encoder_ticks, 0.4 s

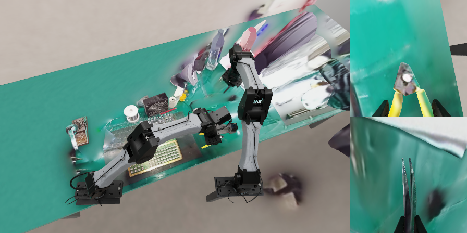R joints -1 143 134 -72 7 41, 522 -344 69, 16 -13 -98, -68 -73 -2, 12. L joints -65 143 128 -54 8 18, 216 -218 53, 2 -38 -93, -100 -9 1, 50. Camera -110 -3 895, 47 -3 -88, -3 -100 2
2033,3676,3577,1231,2133,2514,12,1303,3677,3503,1434,2143,2250,50

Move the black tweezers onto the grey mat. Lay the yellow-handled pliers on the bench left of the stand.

2033,3682,3602,1198,2133,2514,0,1304,3657,3512,1420,2145,2250,9
